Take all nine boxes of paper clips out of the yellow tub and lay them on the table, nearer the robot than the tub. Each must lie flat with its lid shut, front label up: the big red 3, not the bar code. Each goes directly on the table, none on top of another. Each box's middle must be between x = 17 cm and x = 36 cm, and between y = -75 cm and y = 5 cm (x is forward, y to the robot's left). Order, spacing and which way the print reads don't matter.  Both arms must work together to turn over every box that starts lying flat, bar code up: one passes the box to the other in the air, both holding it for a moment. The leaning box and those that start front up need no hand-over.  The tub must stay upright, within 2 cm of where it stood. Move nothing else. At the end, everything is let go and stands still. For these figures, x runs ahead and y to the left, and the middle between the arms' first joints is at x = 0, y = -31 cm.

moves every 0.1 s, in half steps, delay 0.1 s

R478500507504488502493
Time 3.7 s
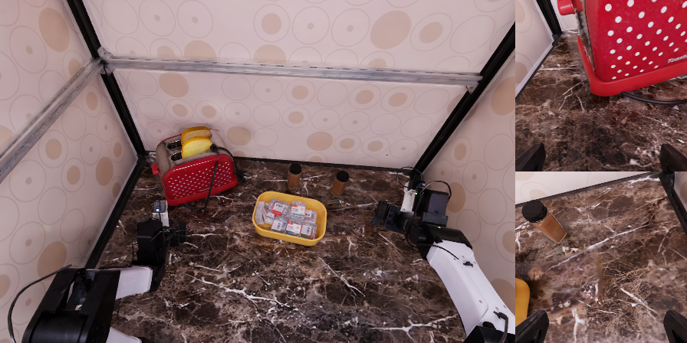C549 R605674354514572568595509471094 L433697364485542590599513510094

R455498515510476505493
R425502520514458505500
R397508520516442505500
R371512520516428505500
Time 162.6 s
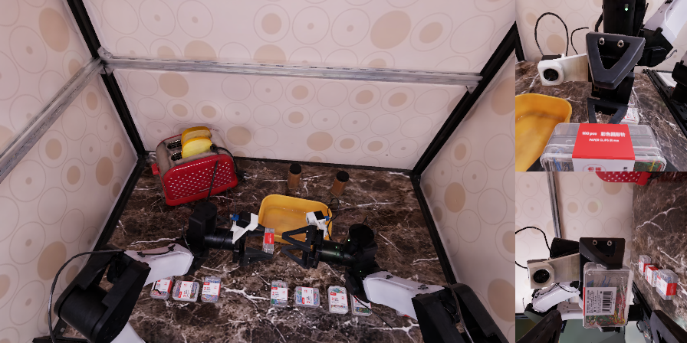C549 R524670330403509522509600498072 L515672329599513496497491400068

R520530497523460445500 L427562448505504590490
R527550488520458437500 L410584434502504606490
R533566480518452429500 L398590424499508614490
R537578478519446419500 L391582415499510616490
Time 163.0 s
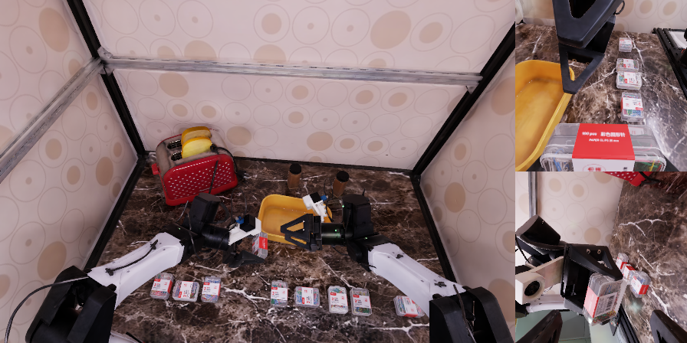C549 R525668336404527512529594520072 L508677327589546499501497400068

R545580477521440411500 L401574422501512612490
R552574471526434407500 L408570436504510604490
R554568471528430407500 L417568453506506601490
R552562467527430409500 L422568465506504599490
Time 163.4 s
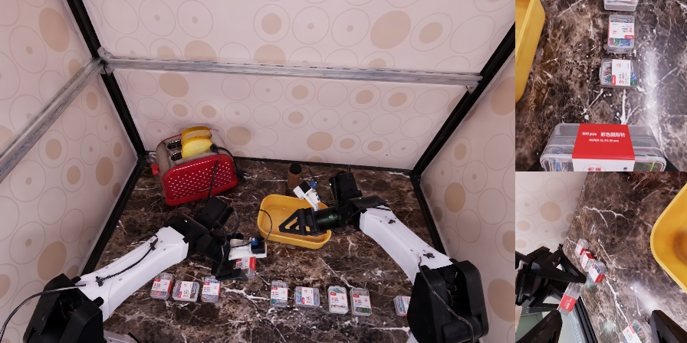C549 R527673343418557503552573544072 L498686318554584498496500400068

R548560465523436415500 L432568472504500592490
R550554475523442419500 L439562476505498586490
R549550487523446421500 L457554483504494564490
R548546497525450421500 L473552488503494546490
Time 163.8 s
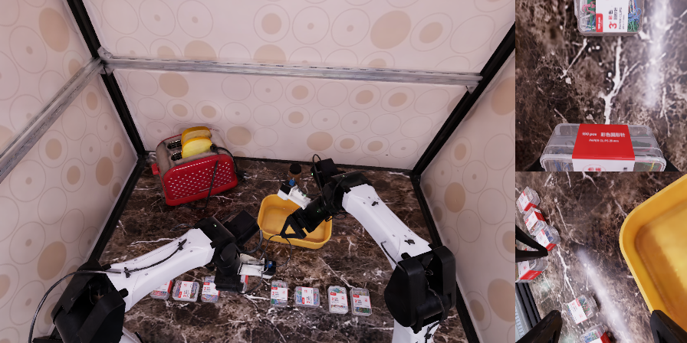C549 R530678345446584499556537574072 L492697314515599501490502401068

R544544499525452423500 L480556493502492526490
R544542501527454423500 L488562495501492512490
R540540502524458427500 L487566491498494506490
R536536504524460431500 L487568487496496506490
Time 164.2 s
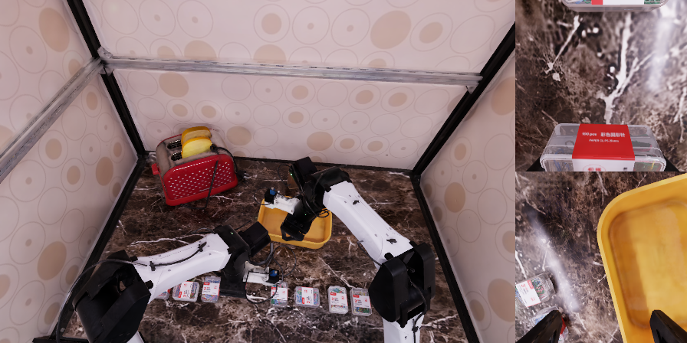C549 R531683348477597508542503591072 L491705314502600503491503400068

R528540506519468445500 L485560485494496506490
R522542505515474457500 L481552483494496508490
R520558503506484472500 L481534483494498508490
R520574497497492484500 L483520483494498506490
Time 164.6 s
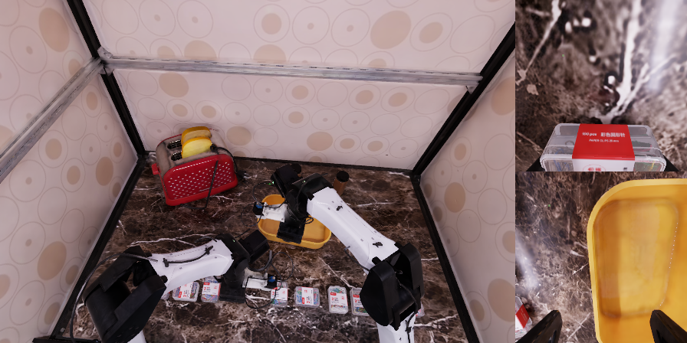C549 R531686350497598520524481595072 L490714313500600502491502400068

R523580491491498487500 L485510485494498506490
R521574489489502491500 L483508483494498506490
R523564487489502491500 L481508481492498508490
R525558483487504491500 L481508481492498508490
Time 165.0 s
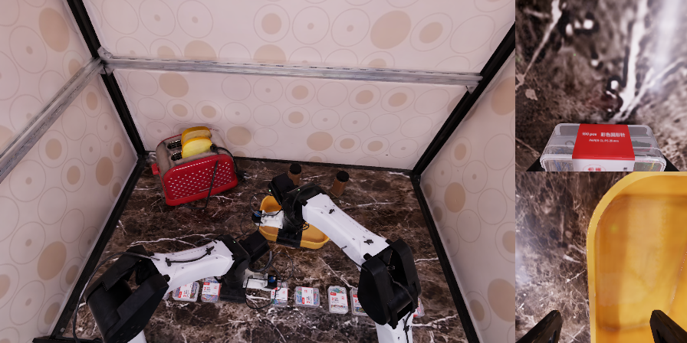C549 R531695351499598521520480596072 L490715314501600503491503400068

R525544479487504491500 L483506483494498506490
R525534479487504491500 L485506483494498506490
R525526477487504491500 L489504487494498504490
R525524477487504491500 L494500494
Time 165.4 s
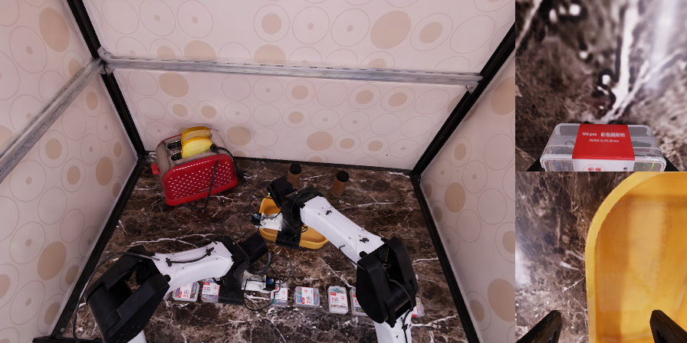C549 R531698352499598521519480596072 L489716312499600501492501400068

R525524477487504491500
R525524477487504491500
R523522477487504491500 L502498498
R519516481488504493500 L502500498
